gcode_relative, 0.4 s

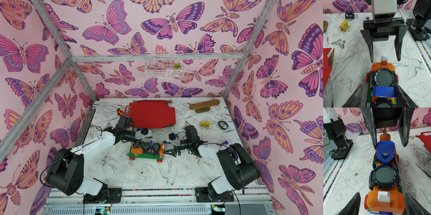R 229 -39 122, 0 95 -31, 100 -2 -8, 64. L 249 45 164, -4 -88 -48, -100 5 -1, 48. Camera -107 -27 906, 63 0 -77, -1 -100 -1

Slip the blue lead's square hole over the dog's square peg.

T1 G91 G1 X0.3 Y-1.4 Z1.4 A-0.3 B-0.2 C0.0 S79.9
T2 G91 G1 X-0.3 Y1.6 Z0.1 A-0.3 B0.1 C0.0 S48.9
